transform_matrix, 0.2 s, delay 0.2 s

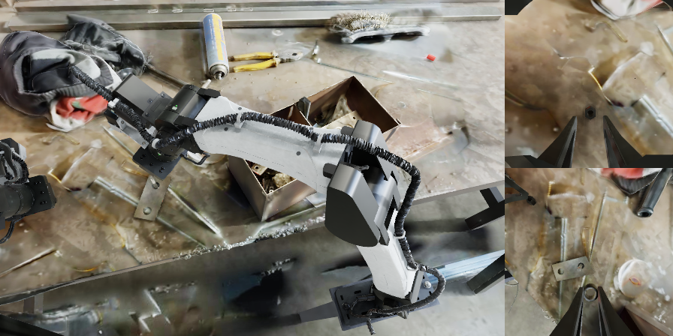R 349 86 122, 31 32 -89, 75 -67 2, 19. L 357 345 47, 48 5 -88, 10 -99 0, 37. Camera 3 -6 700, 43 -14 -89, -23 -97 4
right matrix: 0.590 0.746 0.310 0.349 0.672 -0.666 0.324 0.086 0.448 0.018 -0.894 0.122; gripper: 0.019
left matrix: 0.873 0.101 0.477 0.357 0.089 -0.995 0.048 0.345 0.479 0.001 -0.878 0.047; gripper: 0.037

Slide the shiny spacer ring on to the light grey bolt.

right matrix: 0.574 0.763 0.297 0.346 0.683 -0.646 0.341 0.098 0.452 0.008 -0.892 0.111; gripper: 0.015
left matrix: 0.872 0.102 0.479 0.357 0.089 -0.995 0.050 0.345 0.481 -0.001 -0.877 0.047
